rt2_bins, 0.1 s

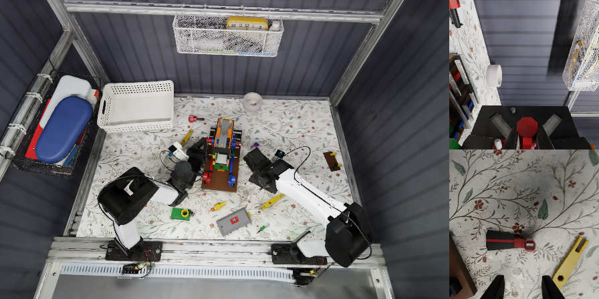R 255 -184 100, 34 -15 -93, -48 -87 -4, 35. L 389 62 153, 95 -30 1, -1 0 100, 16. Camera -100 -15 981, 48 -1 -88, 2 -100 2

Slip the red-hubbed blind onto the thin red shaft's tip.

0 128 128 125 128 129 127 162 128 128 128 128 128 128 255
